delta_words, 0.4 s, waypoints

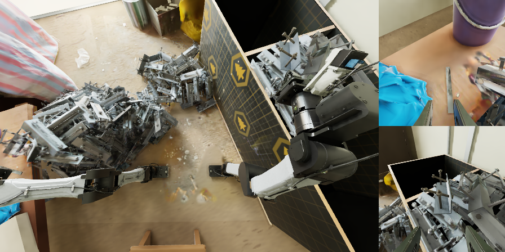R 316 312 230, 26 25 93, 96 -1 -27, 57. L -709 499 -61, -82 55 16, 25 10 96, 27. Camera 887, 1 97 26, 100 -1 0

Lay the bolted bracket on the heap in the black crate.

done
